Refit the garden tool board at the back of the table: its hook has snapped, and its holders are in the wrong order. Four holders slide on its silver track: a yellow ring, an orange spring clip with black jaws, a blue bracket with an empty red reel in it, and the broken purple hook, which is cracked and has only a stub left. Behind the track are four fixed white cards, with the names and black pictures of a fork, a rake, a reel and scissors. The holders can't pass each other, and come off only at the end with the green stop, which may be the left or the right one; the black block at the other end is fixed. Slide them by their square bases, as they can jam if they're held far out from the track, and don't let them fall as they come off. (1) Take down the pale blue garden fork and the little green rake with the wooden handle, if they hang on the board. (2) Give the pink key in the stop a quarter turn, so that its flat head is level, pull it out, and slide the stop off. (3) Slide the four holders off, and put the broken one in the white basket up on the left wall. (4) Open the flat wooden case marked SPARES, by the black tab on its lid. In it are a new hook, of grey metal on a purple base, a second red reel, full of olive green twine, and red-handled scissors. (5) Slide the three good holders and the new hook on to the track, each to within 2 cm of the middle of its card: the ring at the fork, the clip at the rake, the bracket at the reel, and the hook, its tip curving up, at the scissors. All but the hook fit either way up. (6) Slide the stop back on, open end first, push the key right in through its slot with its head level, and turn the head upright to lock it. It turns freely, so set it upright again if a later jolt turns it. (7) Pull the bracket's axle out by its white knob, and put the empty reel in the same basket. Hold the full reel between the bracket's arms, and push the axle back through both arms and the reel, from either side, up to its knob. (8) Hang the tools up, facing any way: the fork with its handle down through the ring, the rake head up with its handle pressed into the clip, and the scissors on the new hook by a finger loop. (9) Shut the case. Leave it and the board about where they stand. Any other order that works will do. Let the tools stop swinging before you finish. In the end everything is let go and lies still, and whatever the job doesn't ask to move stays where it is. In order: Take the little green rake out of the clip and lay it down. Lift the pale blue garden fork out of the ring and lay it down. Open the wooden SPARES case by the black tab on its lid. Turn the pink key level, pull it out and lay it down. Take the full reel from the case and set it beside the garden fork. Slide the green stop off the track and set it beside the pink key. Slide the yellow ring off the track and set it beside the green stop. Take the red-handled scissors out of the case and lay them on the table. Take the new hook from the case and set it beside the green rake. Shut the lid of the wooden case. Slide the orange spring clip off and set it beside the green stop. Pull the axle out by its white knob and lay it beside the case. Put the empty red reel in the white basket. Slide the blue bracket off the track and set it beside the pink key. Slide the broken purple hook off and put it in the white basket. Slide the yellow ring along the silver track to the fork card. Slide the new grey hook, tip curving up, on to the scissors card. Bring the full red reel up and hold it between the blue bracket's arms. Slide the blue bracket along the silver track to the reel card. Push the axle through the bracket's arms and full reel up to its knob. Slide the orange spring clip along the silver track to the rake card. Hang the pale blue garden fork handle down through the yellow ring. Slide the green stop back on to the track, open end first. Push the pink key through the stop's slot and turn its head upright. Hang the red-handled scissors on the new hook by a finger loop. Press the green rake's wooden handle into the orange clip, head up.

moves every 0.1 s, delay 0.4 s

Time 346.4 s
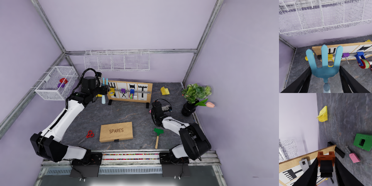C551 R528690379506550587496587451038 L431648387508548587599507487065

R496461507527503502500 L508470522523499494500
R496466505524502502500 L508474518521500495500
R496470502521502502500 L507476514518500496500
R499473499516502502500 L506479509515501497500
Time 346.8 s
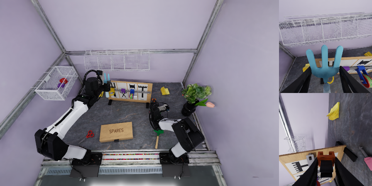C551 R524686382508530595498595470038 L434643395508528596599505490065

R500477496512501502500 L504481506513501497500
R500482495509501502500 L503485504511501497500
R500486495507501502500 L503489504509501498500
R500488495506500502500 L503489504508501498500
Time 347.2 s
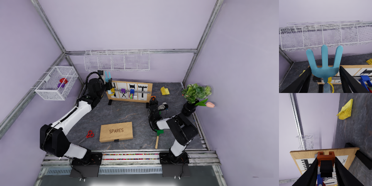C551 R522681385509515598498599485038 L436643400507517598600503492065

R500489496506500502500 L503487504508501498500
R500491496505500501500 L503485503508501498500
R500492497504500501500 L503485503508501499500
R500494498 L503485503507501499500
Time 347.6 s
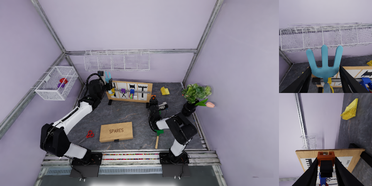C551 R522678385510510599498599490038 L436644401507514599600502493065

R500497499 L503485503507501499500
L503486503506501499500
L503488502505501499500
L503491501504501499500
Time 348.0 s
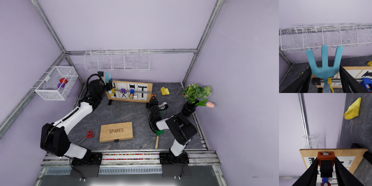C551 R522676384510506599497600494038 L436644401507513599600502493065

L502493500
L501496500
hold
hold
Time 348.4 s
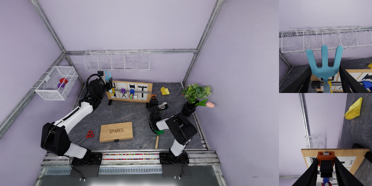C551 R522675384510505599497600495038 L437641402507508599600502493065

hold
hold
R505500509500500500508
R510499517
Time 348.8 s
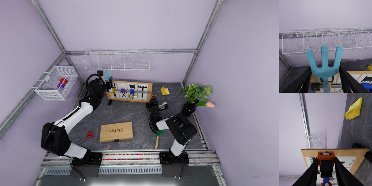C551 R522675384510505599497600495038 L437640402507506600600501492065

R511499524
R509499527
R504502525
R500504519
R496504514
R492503511
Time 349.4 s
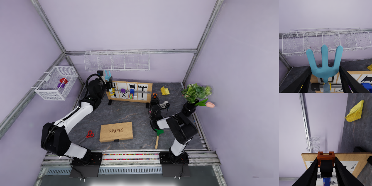C551 R526674387512505599496600496038 L437640402507506600600501492065

R489503509
R490503508
R488503508
R488503508
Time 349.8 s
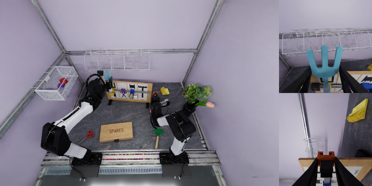C551 R526674391511505599496600496038 L437640402507506600600501492065

R492503508
R496504507
R499504506
R499503505
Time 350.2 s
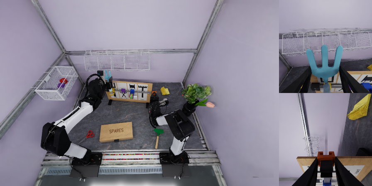C551 R524674393510505599496600495038 L437640402507506600600501492065

R499503505
R499503505
R499502505
R500502503
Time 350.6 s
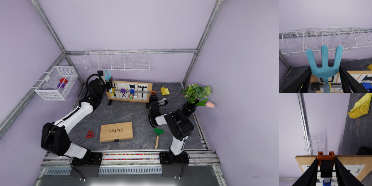C551 R522674393509505599497600495038 L437640402508507599600502492065

hold
hold
hold
hold
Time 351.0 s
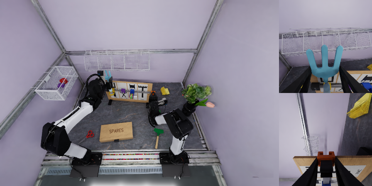C551 R522675394510505599497600495038 L437640402508507599600502492065

hold
R498500500
R496500499
R494499499
R492499498
R490499500
R490500501
R488500502
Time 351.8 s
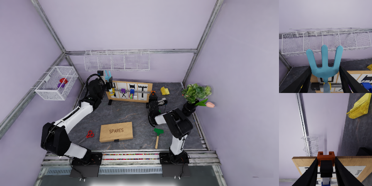C551 R522675394510506599497600495038 L437640402508507599600502492065

R491500501
R494499500
R497500499
R497500499
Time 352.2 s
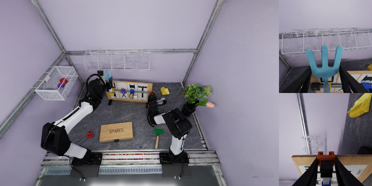C551 R520675395511506599497600495038 L437640402508507599600502492065

R497500499
R497499499
R497499499
R498499500
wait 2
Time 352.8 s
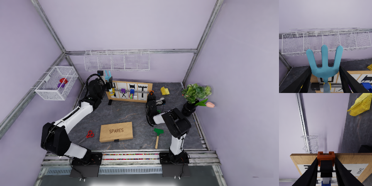C551 R519675395511506599497600495038 L437640402508507599600502492065

R494500500501497500500
R489500501501495500500
R482500502501494500500
R478499503501493500500
R473499503501496500500
R474499503500499500500
R475500502
R480500502500502500500
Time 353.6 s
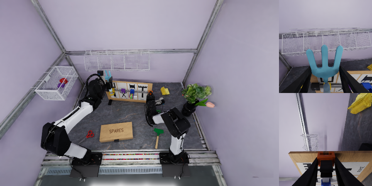C551 R517675395509506599497600495038 L437640402508507599600502492065

R486500501
R492500500
R495500500
R494500500500502500500
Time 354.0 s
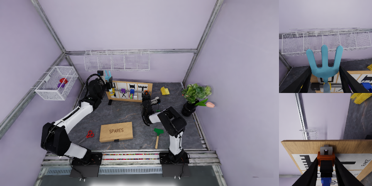C551 R507675396506505600497600495038 L437640402508507599600502492065

R491500501
R490500501
R491500501
R494500500500501500500
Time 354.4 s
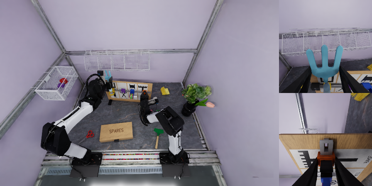C551 R504675397508505600497600495038 L437640402508507599600502492065

R496500500
hold
hold
hold
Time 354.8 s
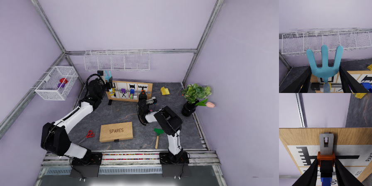C551 R501675397509505599496600495038 L437640402508507599600502492065

hold
R499500500500500500525
R499500500500500500525
R500500500500500500514
R503501501
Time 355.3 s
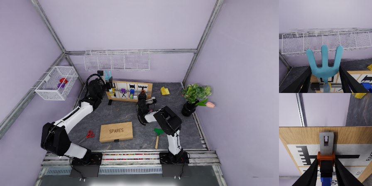C551 R501675397510505599496600495038 L437640402508507599600502492065

R504502501
R504501501
R503501501
R502501500
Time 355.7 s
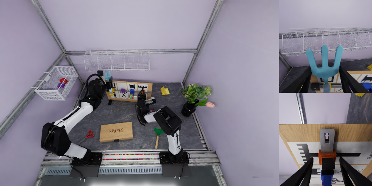C551 R500675397509505599496600496062 L437640402508507599600502492065

R500502489
R499502479
R505502466496501500516
R508497457494500501516
R509488468497501503509
R521489479491501503500
R532499486482501501500
R540507484475500500500
R542510484471499500500
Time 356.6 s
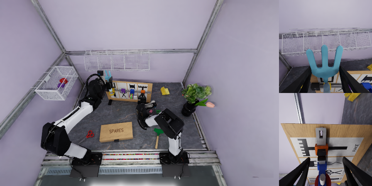C551 R500677387508509599498600491078 L437640402508507599600502492065

R535524483468497498500
R528531483466496498500
R521532484466495499500
R518530484467495500500
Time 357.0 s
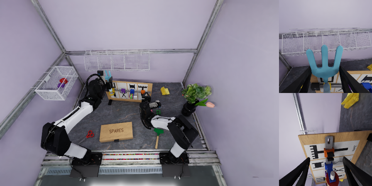C551 R509670384509520598493598481078 L437640402508507599600502492065

R515529483467496501500
R513528482468496501500
R513528482468496502500
R513531482468497501500
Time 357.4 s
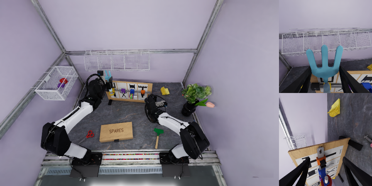C551 R519676382508547588494588453078 L437640402508507599600502492065

R514533481467497501500
R513531479467497501500
R513528479468497501500
R513526478468496501500
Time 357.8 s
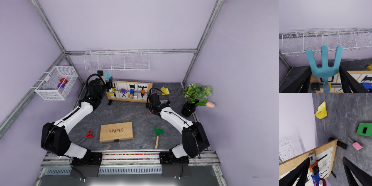C551 R523682381505569572494572431078 L437640402508507599600502492065

R513525477468496501500
R514524476468496501500
R514523475468496501500
R514522475468496501500
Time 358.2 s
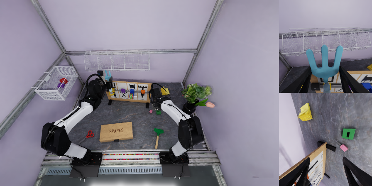C551 R528690380503587549493549413078 L437640402508507599600502492065

R513521475470496501500
R511519475474496501500
R509516474477496501500
R505509477483497500500
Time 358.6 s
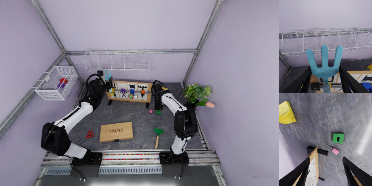C551 R532697379500597524493524403078 L437640402508507599600502492065

R503507482489498500500
R502506484492499500500
R502508486493499500500
R503511486493499499500
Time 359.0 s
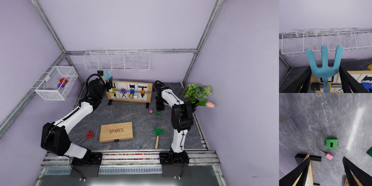C551 R535704377499600503496503400078 L437640402508507599600502492065

R503513486493500499500
R503514487494500499500
R503511488494500499500
R503508488495500499500
